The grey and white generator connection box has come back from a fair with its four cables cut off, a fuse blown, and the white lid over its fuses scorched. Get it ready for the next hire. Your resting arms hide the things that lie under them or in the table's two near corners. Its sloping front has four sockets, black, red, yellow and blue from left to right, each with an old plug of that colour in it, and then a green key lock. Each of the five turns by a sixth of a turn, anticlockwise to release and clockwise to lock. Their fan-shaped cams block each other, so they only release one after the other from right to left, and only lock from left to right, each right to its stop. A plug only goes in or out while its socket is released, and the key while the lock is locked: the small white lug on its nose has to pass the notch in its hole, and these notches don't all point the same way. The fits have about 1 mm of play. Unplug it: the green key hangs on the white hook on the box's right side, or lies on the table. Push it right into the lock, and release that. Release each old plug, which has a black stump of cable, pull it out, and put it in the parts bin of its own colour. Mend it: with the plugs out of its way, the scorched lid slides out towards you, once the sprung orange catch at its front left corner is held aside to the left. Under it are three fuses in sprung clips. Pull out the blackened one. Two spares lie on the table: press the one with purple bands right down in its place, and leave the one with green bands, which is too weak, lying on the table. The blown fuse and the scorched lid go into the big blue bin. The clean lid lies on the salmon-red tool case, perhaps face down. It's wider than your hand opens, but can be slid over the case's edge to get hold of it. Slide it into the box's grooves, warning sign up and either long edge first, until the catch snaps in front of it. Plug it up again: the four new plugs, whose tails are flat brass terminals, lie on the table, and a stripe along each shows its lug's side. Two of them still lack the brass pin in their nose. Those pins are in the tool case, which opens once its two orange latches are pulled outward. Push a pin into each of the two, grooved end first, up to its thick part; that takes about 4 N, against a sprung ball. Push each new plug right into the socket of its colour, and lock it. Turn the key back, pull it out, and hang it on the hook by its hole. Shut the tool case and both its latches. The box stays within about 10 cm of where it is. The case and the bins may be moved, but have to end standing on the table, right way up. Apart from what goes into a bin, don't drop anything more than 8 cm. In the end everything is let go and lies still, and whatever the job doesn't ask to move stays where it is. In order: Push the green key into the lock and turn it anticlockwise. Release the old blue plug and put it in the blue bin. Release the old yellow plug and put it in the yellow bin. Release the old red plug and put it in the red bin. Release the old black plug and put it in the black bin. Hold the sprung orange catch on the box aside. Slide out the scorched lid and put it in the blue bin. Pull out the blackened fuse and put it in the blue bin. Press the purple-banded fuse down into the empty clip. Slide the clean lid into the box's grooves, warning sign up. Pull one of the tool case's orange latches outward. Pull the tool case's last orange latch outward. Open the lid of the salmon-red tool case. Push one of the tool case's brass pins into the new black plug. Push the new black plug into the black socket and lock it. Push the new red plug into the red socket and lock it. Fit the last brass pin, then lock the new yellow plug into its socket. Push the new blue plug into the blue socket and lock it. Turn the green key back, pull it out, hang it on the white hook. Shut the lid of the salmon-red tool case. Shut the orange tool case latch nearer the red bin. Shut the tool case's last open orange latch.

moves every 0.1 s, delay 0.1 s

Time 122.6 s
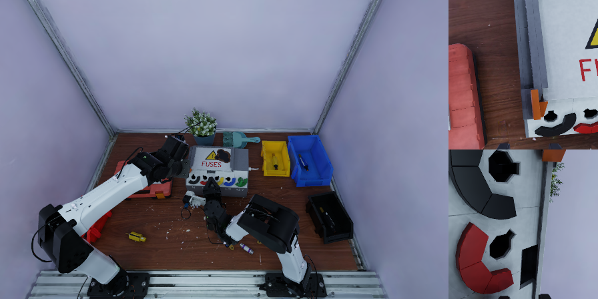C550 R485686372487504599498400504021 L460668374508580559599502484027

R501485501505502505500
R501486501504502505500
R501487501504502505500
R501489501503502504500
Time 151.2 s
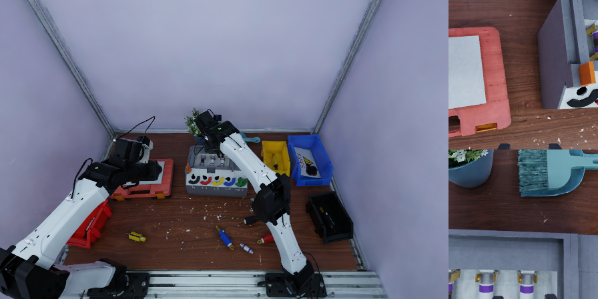C550 R495668399508581559600495494028 L438662367522578559598482488026

R468516486502504501500
R473516488501503500500
R475514489502503500500
R481512492502503500500
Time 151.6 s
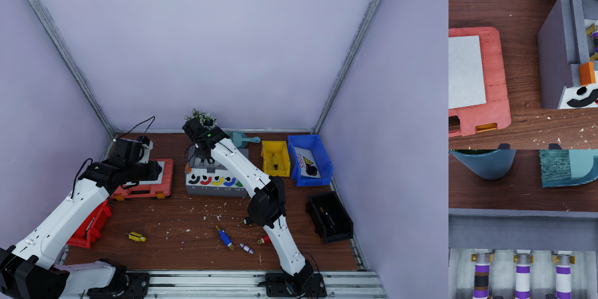C550 R485670394505580559600498493028 L438662367522578559598482488026

R484509493502503500500
R486511494502503499500
R486512493
R488512495501502498500
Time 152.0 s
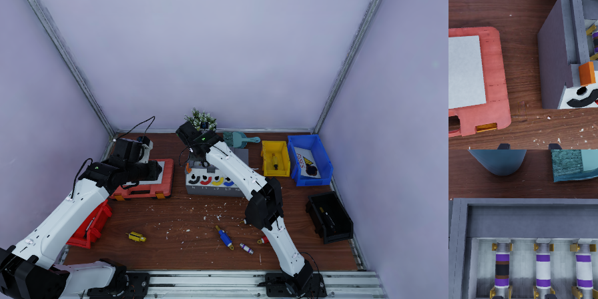C550 R481670391504579561600501492028 L438662367522578559598482488026

R490513496
R491513497501502498500
R491512497
R490511497
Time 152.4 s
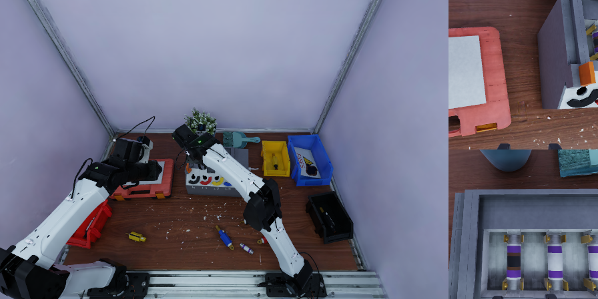C550 R478671389503579561600503491028 L438662367522578559598482488026

R493511498501501497500
R495511500501501497500
R497510501501501497500
R498510501501501497500
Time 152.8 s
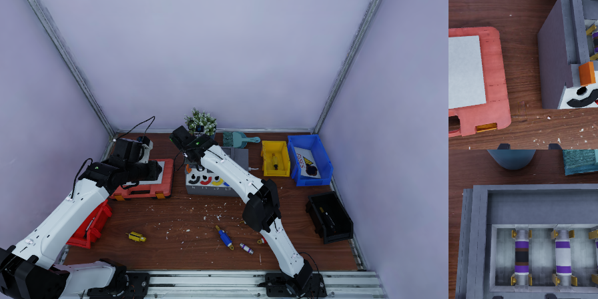C550 R476671388503579561600504491028 L438662367522578559598482488026

R499511501501501496500
R499511501501501496500
R498509500500501497500
R499508500
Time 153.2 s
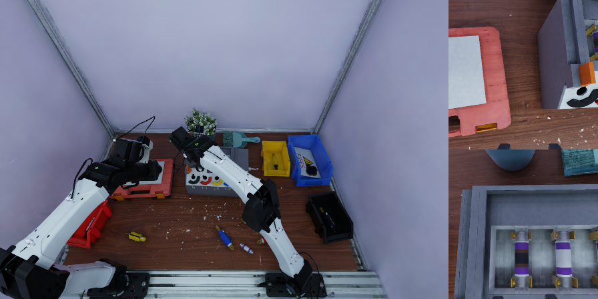C550 R476672389504578562600503490028 L438662367522578559598482488026

R500506500
hold
R501497500
R501497500
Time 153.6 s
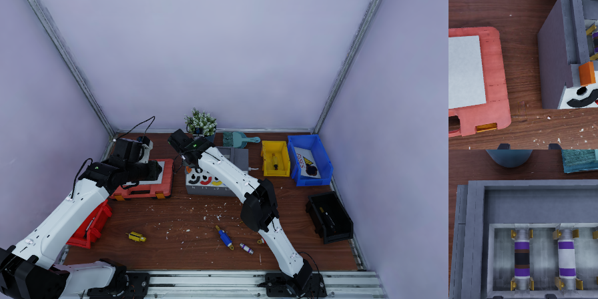C550 R476674389506579562599501490028 L438662367522578559598482488026

R500497500
R500497500
hold
hold
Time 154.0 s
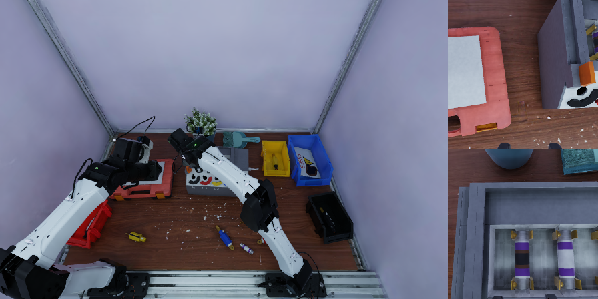C550 R476673389505578562599501490028 L438662367522578559598482488026

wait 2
R500503502
R500505505
R500507507
R499509508
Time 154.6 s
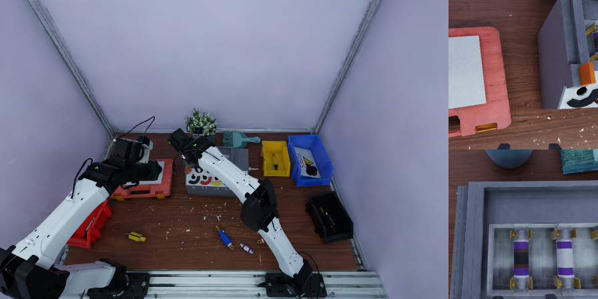C550 R476674389506579561599501490028 L438662367522578559598482488026

R499509509501500500500
R500508510
R500509510
R501511511
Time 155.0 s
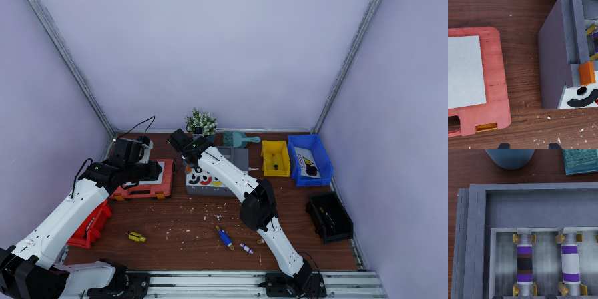C550 R475675390505578562599502489028 L438662367522578559598482488026

R502513511
R502512511
R502511511500499498500
R501512510
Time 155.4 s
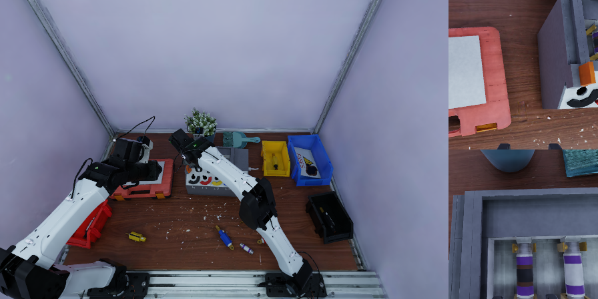C550 R475677392506578562599502488028 L438662367522578559598482488026

R501512510
R500507509
R500503509
R500504509
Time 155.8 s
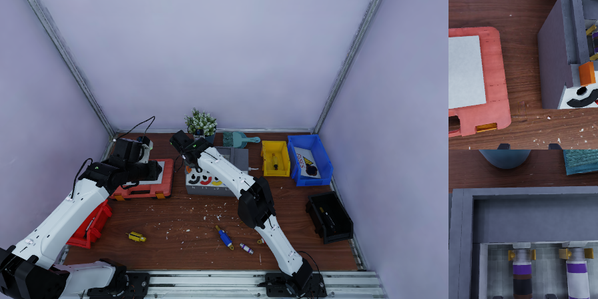C550 R476681394508579561599500488028 L438662367522578559598482488026

R500507509
R500510509
R501513509
R501516508
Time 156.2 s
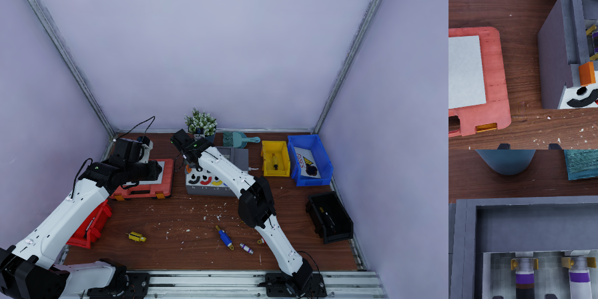C550 R475681396507578563599501488028 L438662367522578559598482488026

R501516508
R501514507
R500514505
R501514504
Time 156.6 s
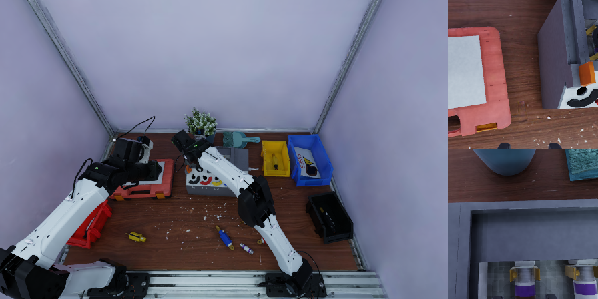C550 R476683397507578563599501488028 L438662367522578559598482488026

R501516503
R501514503
R500508503
R500503503
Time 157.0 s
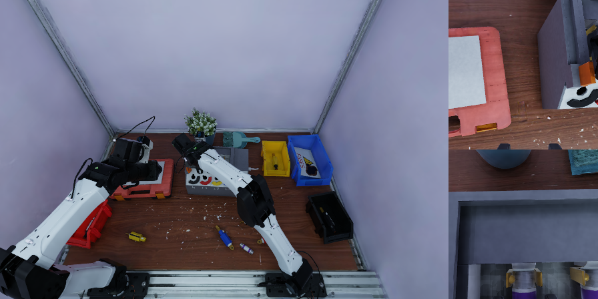C550 R476688397508578562599499488028 L438662367522578559598482488026

R500500503
R501501503
R501501502
R501501502
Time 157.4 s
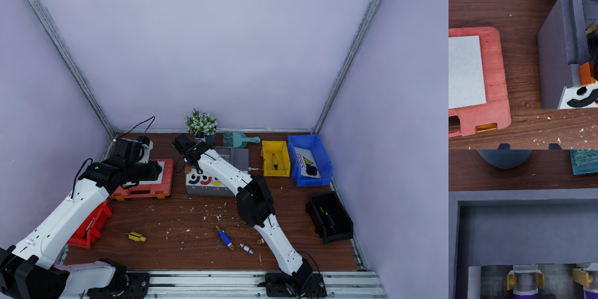C550 R476688397508578562599499488028 L438662367522578559598482488026

hold
R501499501500499500477
R500499501500499500477
R499499500500499500488
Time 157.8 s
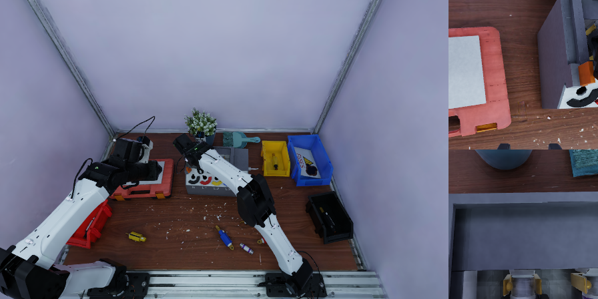C550 R476688398508578562599499489019 L438662367522578559598482488026

R499499500500499500488
R500499499500499500487
R500499500
hold
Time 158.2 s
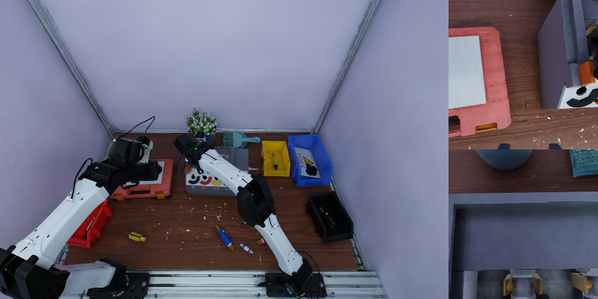C550 R476688398507578562599500489019 L438662367522578559598482488026

hold
hold
R500499499500499499514
R500499499500499499511
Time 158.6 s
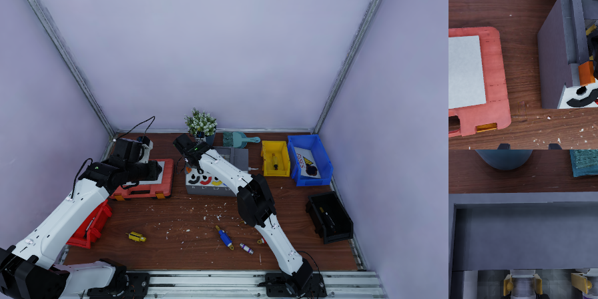C550 R476688398507578562599500489020 L438662367522578559598482488026

R500499499500500500509
hold
hold
hold
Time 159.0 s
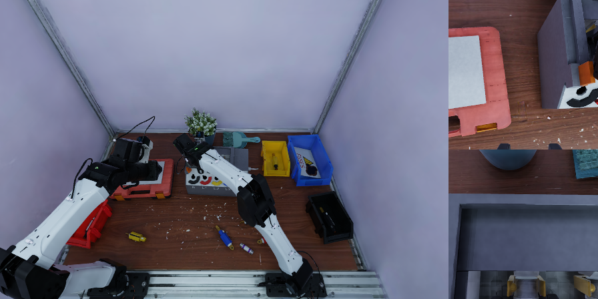C550 R476688398506578562600499491030 L438662367522578559598482488026

R501492499
R501484498
R502471490
R502463484
R500467473
R497465465
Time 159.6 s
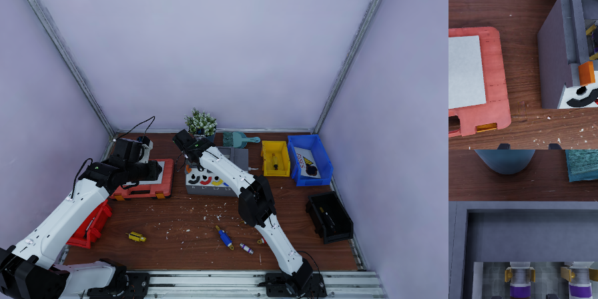C550 R477683396507579561600499490030 L438662367522578559598482488026

R496467472
R498471484503502502500
R503478496503503502500
R505484501503503501500
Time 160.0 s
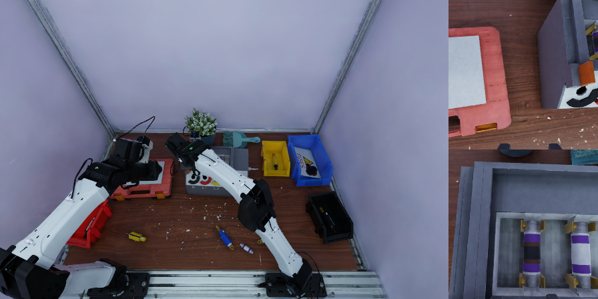C550 R473678388506580560600498493030 L438662367522578559598482488026

R505487502503503501500
R504487503503503501500
R503488503503503502500
R502490503503502501500
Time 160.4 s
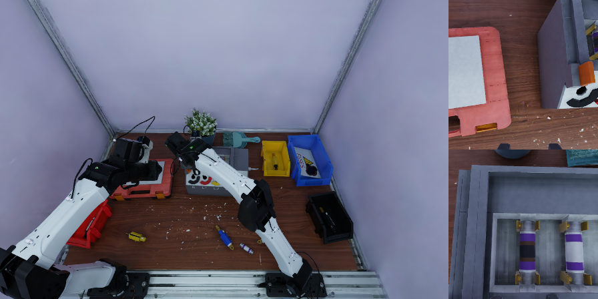C550 R474676388507579560600498491030 L438662367522578559598482488026

R502497501
hold
hold
hold
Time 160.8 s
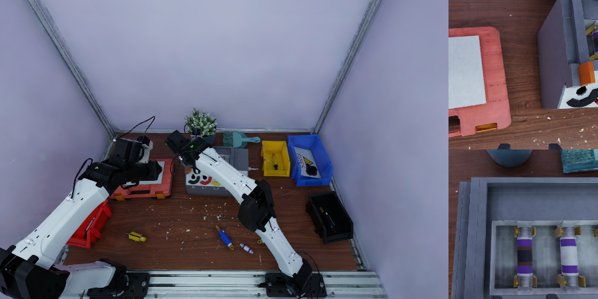C550 R475674388508578562599498490030 L438662367522578559598482488026

hold
R500501502
R500503504
R501505506
R500507508
R499509509
R498511509
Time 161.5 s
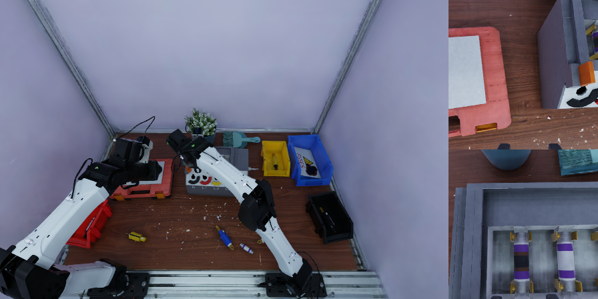C550 R476674390508578562599499488030 L438662367522578559598482488026

R497514508
R497516508
R497519509
R497520509498498499500
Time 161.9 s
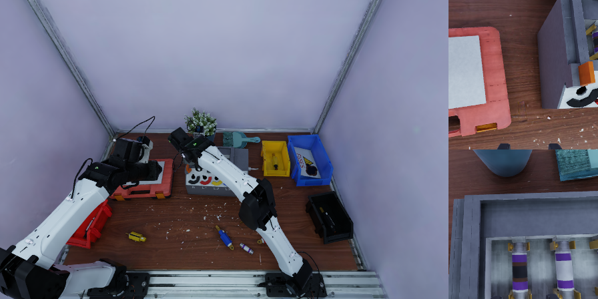C550 R476674392508577563599501487030 L438662367522578559598482488026

R496522509498498498500
R495524508498498498500
R495526508497497498500
R495527507497497497500
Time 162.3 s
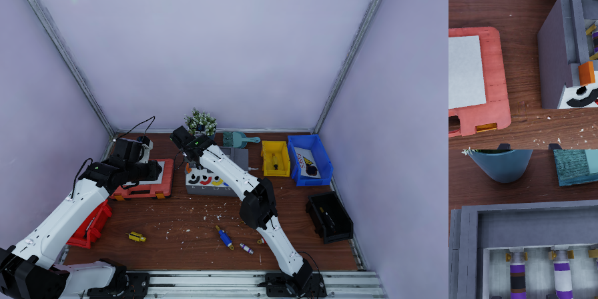C550 R477674394507576564599502486030 L438662367522578559598482488026

R495529507496497497500
R494530507496497497500
R494533507496497497500
R493535508496497497500
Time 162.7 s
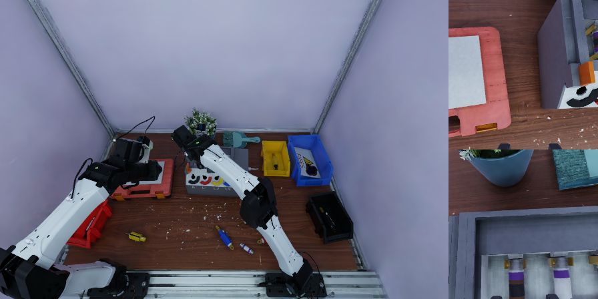C550 R478674395507576565599502486030 L438662367522578559598482488026

R494537508496497497500
R493537508496497497500
R494538507495497497500
R493534506495496497500
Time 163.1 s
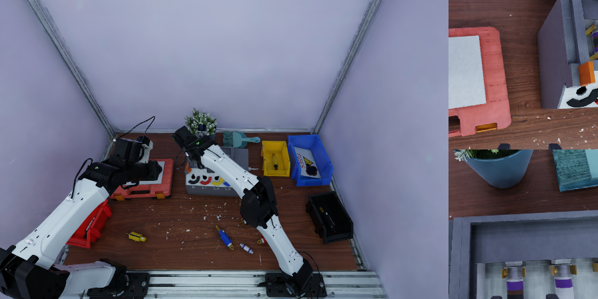C550 R478676397508575565599502486030 L438662367522578559598482488026

R493536504495496497500
R493538502495496496500
R493540501495496497500
R493537501496497497500
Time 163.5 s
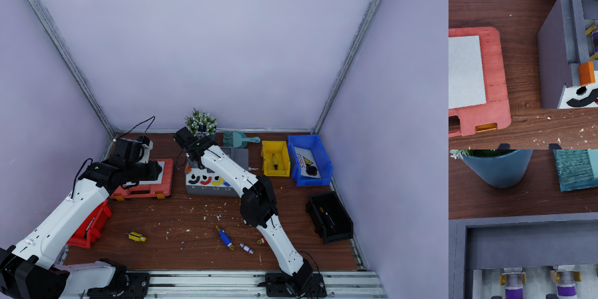C550 R478679398508576565599502486030 L438662367522578559598482488026

R492531502496497498500
R492523502497497499500
R492521502497497499500
R493522501497497499500
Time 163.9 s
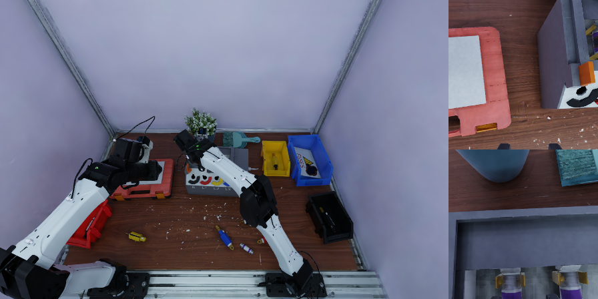C550 R478682398509576564599501486030 L438662367522578559598482488026

R493522501497497499500
R493522501497497498500
R495521500496497498500
R496519499496497498476
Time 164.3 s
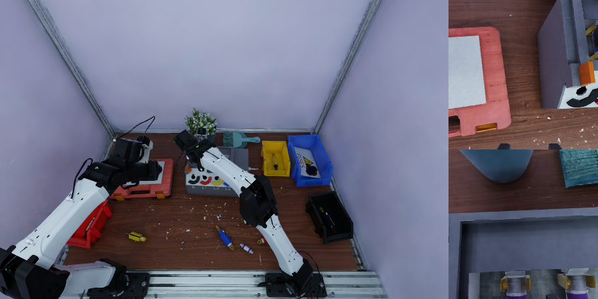C550 R477684399508576564599501487030 L438662367522578559598482488026

R498512499498498499476
R500505500499499499488
R502504500499500499493
R502504500499501499493
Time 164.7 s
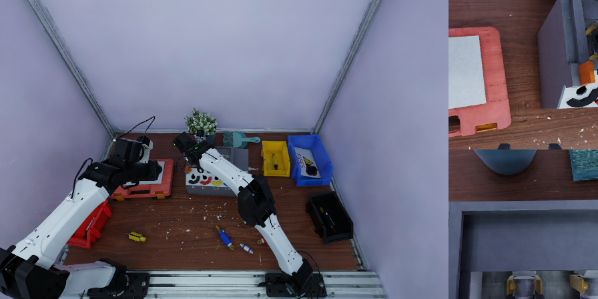C550 R476686398506577563599501489014 L438662367522578559598482488026

R502504500499501499493
R502504500
R502504500
R502504500
R502504500
R502504500
R502504500
R502504500
R502504500
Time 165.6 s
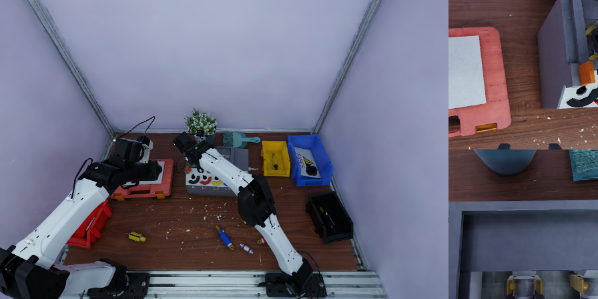C550 R476686398507578563599500489014 L438662367522578559598482488026

R502501500
R502499500
R502496499
R502494499
R501485497
R500476494
